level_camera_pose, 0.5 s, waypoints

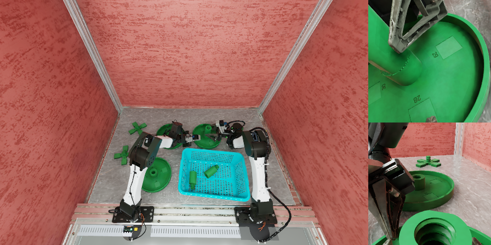R 161 803 582, -99 -1 16, 16 1 99, 67. L 86 845 538, 86 46 22, 2 41 -91, 1. Camera 878, 0 77 63, 100 0 0
R540701396401499516516501599067 L521711385586546522502541409001

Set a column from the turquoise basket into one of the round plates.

R548691394401499515515501599067 L517702386585547524505538408001
